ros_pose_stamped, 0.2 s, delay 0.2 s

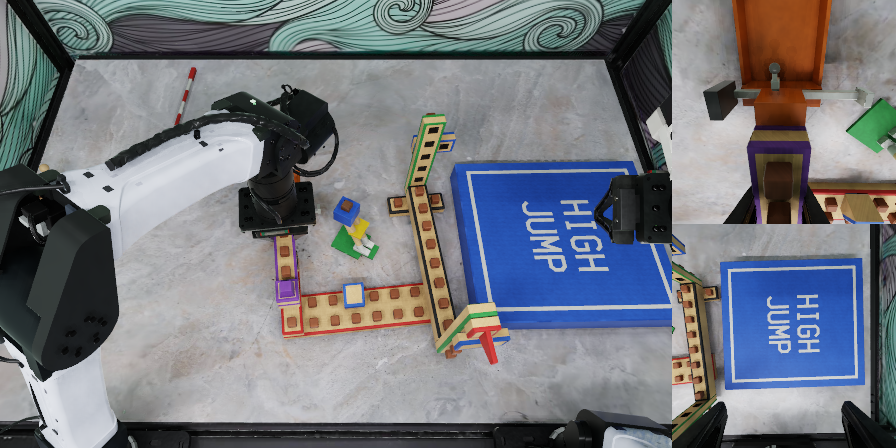R 244 -330 256, 42 0 -91, -1 -100 0, 82. L 306 88 79, -2 0 -100, 11 -99 0, 31. Camera -3 7 717, 45 0 -89, 0 -100 0
right_pose: {position: {x: 0.2441, y: -0.3296, z: 0.2557}, orientation: {x: 0.977, y: -0.004, z: 0.214, w: 0.001}}
right_gripper: {position: 0.0815}
left_pose: {position: {x: 0.3059, y: 0.0879, z: 0.0790}, orientation: {x: 0.998, y: 0.057, z: -0.011, w: 0.001}}
left_gripper: {position: 0.0308}

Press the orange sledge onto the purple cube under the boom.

right_pose: {position: {x: 0.2441, y: -0.3296, z: 0.2558}, orientation: {x: 0.977, y: -0.004, z: 0.214, w: 0.001}}
right_gripper: {position: 0.0820}
left_pose: {position: {x: 0.3088, y: 0.0875, z: 0.0745}, orientation: {x: 0.998, y: 0.056, z: -0.006, w: 0.001}}
left_gripper: {position: 0.0181}
